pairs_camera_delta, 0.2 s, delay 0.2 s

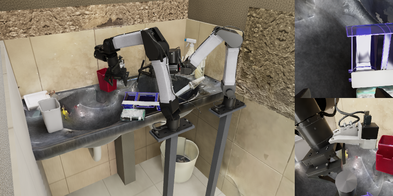R -34 -145 1190, -99 4 16, 14 -37 92, 8. L -155 -77 1225, 10 69 71, 98 5 -19, 74. Camera 663, 0 -87 -49

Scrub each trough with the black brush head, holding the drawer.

R: position x=-7 y=+16 z=+2 rotation rx=+6.9 ry=-3.2 rz=+1.2 grip=-8 | L: position x=+9 y=+10 z=+8 rotation rx=-5.6 ry=+0.2 rz=-4.6 grip=+1
